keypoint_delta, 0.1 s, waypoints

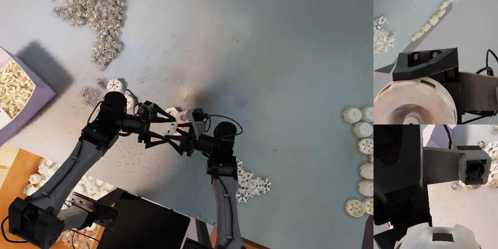R -48 711 46, -93 18 33, 35 73 59, 63. L -61 690 54, 96 24 -14, 27 -72 64, 92. Camera 897, 0 99 10, 100 0 0

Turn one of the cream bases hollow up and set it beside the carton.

R499498501505511509499495496 L499518502500508503497501497
